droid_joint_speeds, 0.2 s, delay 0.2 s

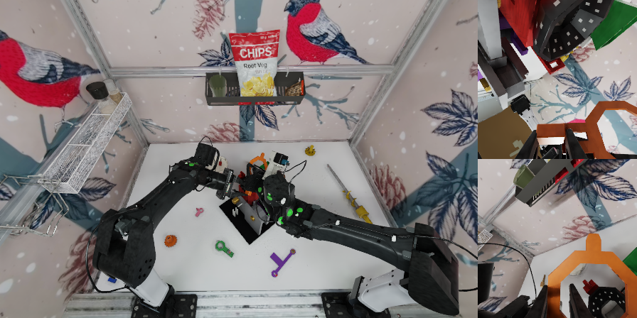R joints 53 90 61 18 34 44, 360 15 272, 93 33 -16, 16 -77 -62, 22. L joints -20 97 76 -38 58 -85, 314 40 202, -4 -89 -46, 75 -33 57, 26. Camera -51 62 798, 65 0 -76, -1 -100 -1

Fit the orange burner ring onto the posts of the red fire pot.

[0.02, -0.43, -0.10, -0.56, -0.10, -0.17, 0.75, -0.02, -0.02, -0.02, 0.04, -0.02, 0.00, 1.00]
